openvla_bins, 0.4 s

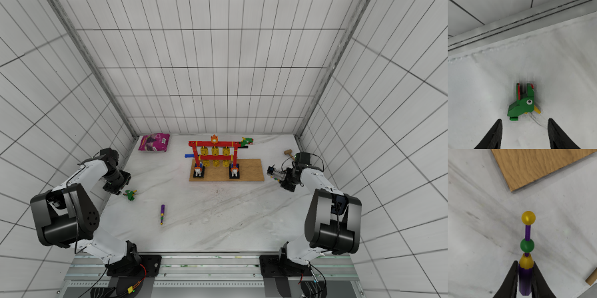R 303 171 818, -11 32 94, 43 -84 34, 14. L -500 195 780, -19 58 79, 27 -74 61, 51. Camera 794, -1 -64 -77

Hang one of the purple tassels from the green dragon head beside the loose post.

115 97 136 165 113 171 0 128 128 128 128 128 128 142
